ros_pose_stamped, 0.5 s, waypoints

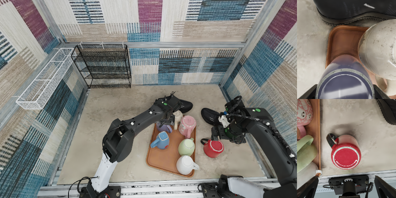R 199 -316 159, 4 -1 -100, -13 -99 0, 92. L 360 -40 83, 32 -6 -95, -18 -98 1, 82. Camera -46 55 799, 63 -1 -77, -3 -100 -1
right_pose: {position: {x: 0.1988, y: -0.3157, z: 0.1587}, orientation: {x: 0.998, y: -0.064, z: 0.018, w: 0.002}}
right_gripper: {position: 0.0919}
left_pose: {position: {x: 0.3595, y: -0.0395, z: 0.0828}, orientation: {x: 0.983, y: -0.088, z: 0.162, w: 0.017}}
left_gripper: {position: 0.0821}

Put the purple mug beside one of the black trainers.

right_pose: {position: {x: 0.1991, y: -0.3154, z: 0.1586}, orientation: {x: 0.998, y: -0.063, z: 0.019, w: 0.002}}
right_gripper: {position: 0.0924}
left_pose: {position: {x: 0.3605, y: -0.0377, z: 0.1357}, orientation: {x: 0.983, y: -0.087, z: 0.160, w: 0.012}}
left_gripper: {position: 0.0407}
